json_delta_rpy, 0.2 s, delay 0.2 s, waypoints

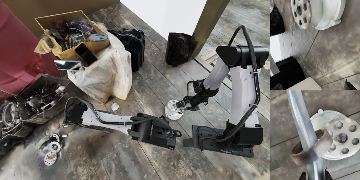R 225 -235 195, -11 27 -96, 94 35 -1, 21. L 117 -81 158, 79 -14 -60, -57 19 -80, 72. Camera -78 11 1001, 44 14 -89, 17 -98 -7

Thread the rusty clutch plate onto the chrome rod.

{"right": {"position": {"x": 0.9, "y": -0.1, "z": -0.1}, "rotation": {"roll": 0.1, "pitch": 0.0, "yaw": -0.6}, "grip": 0.00}, "left": {"position": {"x": -34.9, "y": 35.0, "z": -2.4}, "rotation": {"roll": 7.5, "pitch": 13.9, "yaw": -3.9}, "grip": 0.80}}
